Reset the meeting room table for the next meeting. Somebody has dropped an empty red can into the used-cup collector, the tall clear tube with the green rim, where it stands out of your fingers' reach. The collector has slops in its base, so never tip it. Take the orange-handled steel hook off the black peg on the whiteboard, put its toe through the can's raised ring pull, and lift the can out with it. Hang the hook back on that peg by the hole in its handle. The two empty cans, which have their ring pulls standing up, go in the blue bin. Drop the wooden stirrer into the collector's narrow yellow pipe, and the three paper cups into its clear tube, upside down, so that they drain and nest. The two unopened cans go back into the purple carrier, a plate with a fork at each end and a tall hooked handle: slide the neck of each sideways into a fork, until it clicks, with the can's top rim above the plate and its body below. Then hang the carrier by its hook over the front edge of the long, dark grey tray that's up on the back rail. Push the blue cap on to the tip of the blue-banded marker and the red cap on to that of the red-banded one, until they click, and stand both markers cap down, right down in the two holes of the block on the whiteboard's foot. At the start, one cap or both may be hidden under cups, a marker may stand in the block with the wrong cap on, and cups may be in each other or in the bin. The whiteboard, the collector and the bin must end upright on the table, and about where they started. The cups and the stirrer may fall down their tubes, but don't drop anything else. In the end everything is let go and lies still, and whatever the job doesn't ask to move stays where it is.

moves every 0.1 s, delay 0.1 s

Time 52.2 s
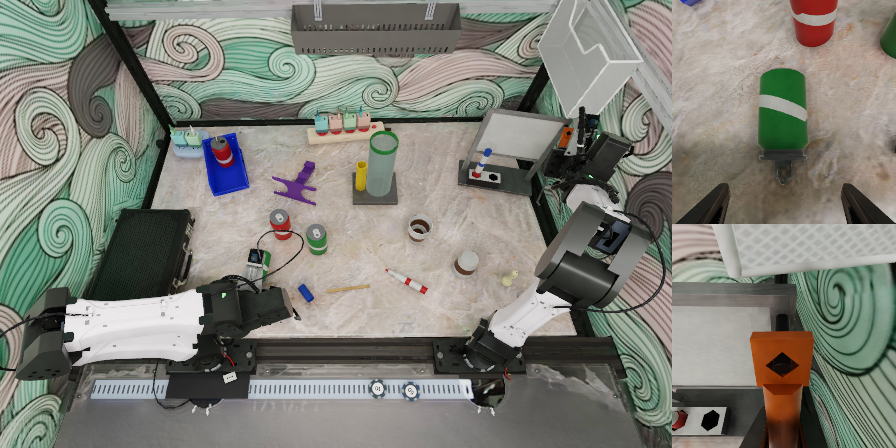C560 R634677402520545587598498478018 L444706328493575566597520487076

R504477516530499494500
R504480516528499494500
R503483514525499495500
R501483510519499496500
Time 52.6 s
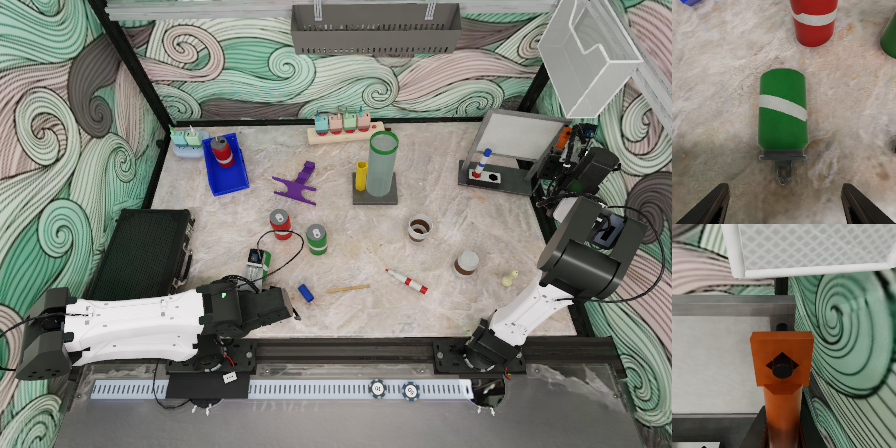C560 R635678406522522595598499478018 L444706328493575566597520487076

R500486507515499497500
R500489506511499498500
R500492506510499499500
R499494505509499499500
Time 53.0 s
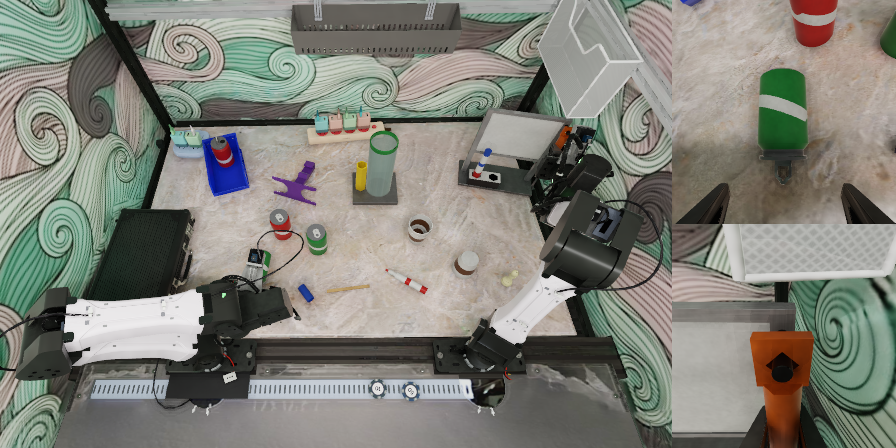C560 R635678408522514597598499478018 L444706328493575566597520487076

R499496505507499500500
R499498504506499500500
R499498504505499501500
R499498503504499501500
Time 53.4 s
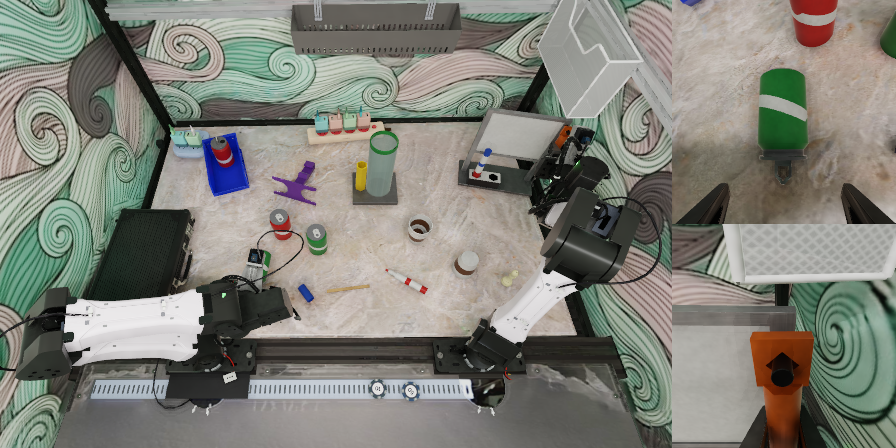C560 R635678409522510597598499478018 L444706328493575566597520487076

R499498502
R498498502
R499498501
R499498501
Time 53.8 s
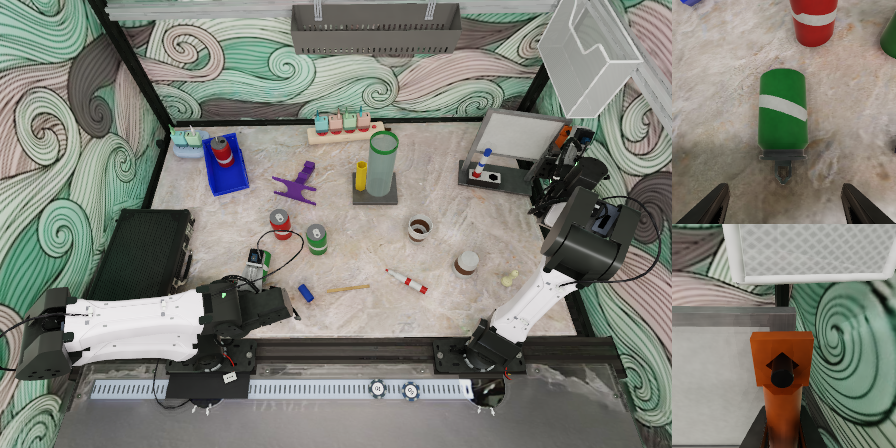C560 R635678409521509597598500479018 L444706328493575566597520487076

R499498501
R499498501
hold
hold
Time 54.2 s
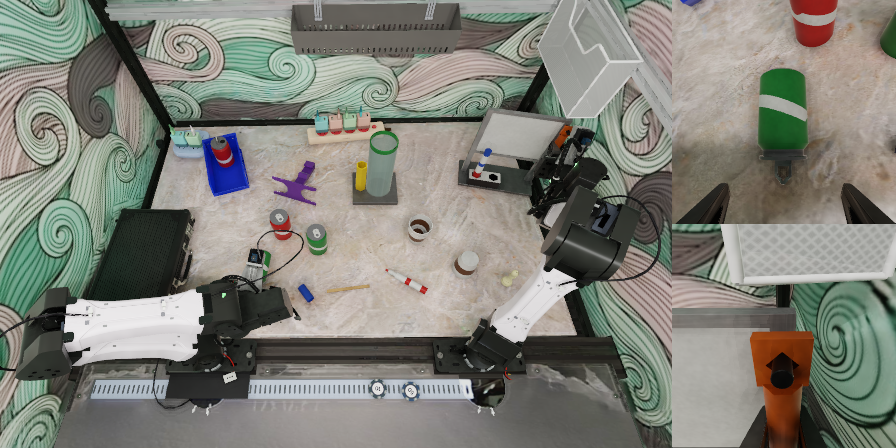C560 R635678409521508597598501479018 L444706328493575566597520487076

hold
hold
hold
hold
hold
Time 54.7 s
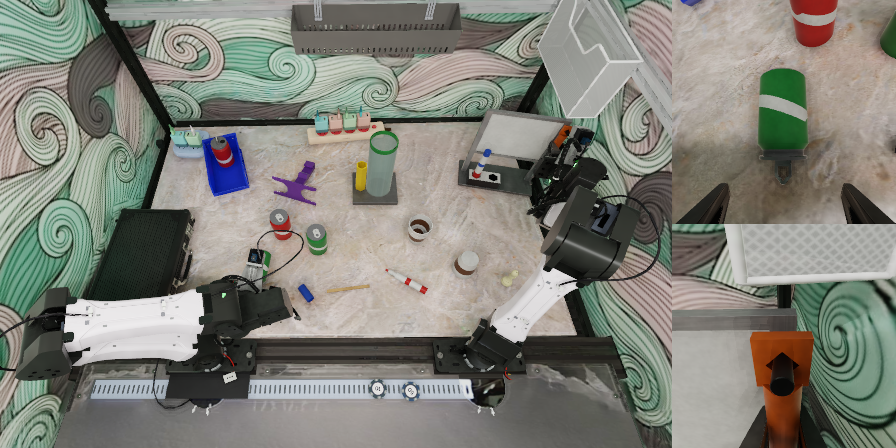C560 R635678409520508598598501479018 L444706328493575566597520487076

hold
R501499499500501499522 L507505511501503497500
R501499500500501499522 L514511521502505494500
R501500499500501500513 L514517528503505494500
L516518529503506494500
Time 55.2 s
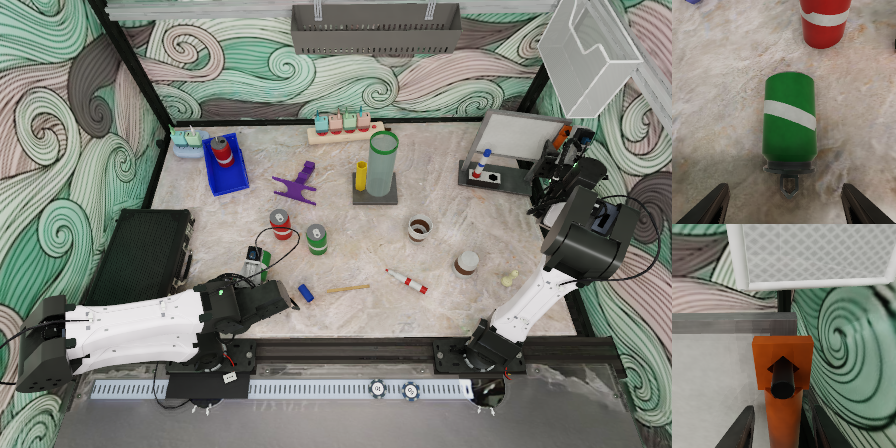C560 R635678409520507598598501479039 L442710332492574566598519490076

R499501489499500500500 L509520525501504496500
R497500479 L501524521499501499500
R496503466497502500500 L504516514
R498498460497504500500 L510506509501504497500
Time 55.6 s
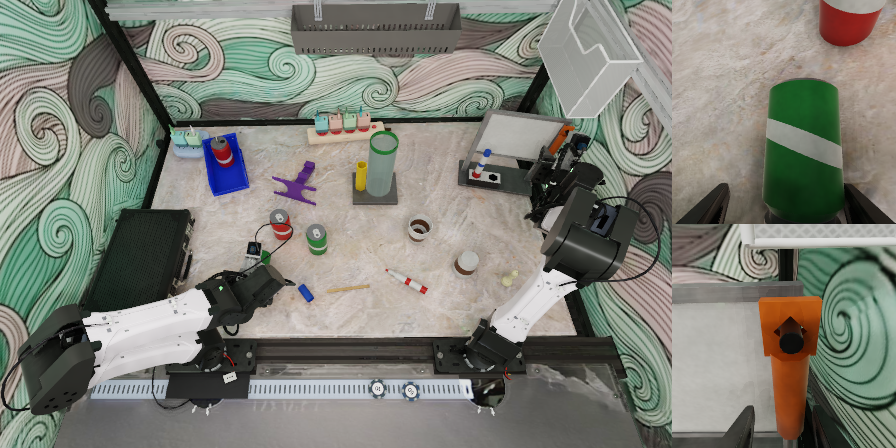C560 R633683405520512597598503479039 L438718338487576564597523492076

R501494467498504500500 L515498507502505495500
R492496470496504501500 L514496506502503494500
R482503471493504502500 L511497504501502495500
R477508468490505503500 L509498503501502496500
